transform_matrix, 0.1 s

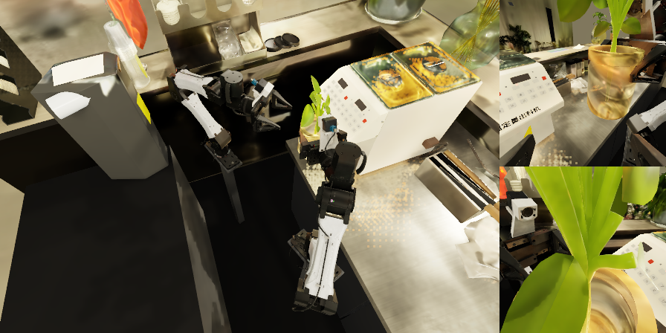R 125 -117 439, 40 91 -9, 91 -40 0, 84. L 114 14 409, 45 -89 -7, -89 -45 -2, 94. Camera -306 -462 1058, 28 49 -82, 80 -60 -8
right matrix: 0.036 0.914 0.403 0.125 0.077 -0.405 0.911 -0.117 0.996 -0.001 -0.085 0.439; gripper: 0.084
left matrix: 0.016 -0.893 0.450 0.114 -0.067 -0.450 -0.891 0.014 0.998 -0.016 -0.067 0.409; gripper: 0.094

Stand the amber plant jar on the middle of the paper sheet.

right matrix: 0.041 0.911 0.411 0.126 0.082 -0.413 0.907 -0.116 0.996 -0.003 -0.092 0.436; gripper: 0.044
left matrix: 0.007 -0.900 0.435 0.101 -0.013 -0.435 -0.900 0.001 1.000 0.000 -0.015 0.414
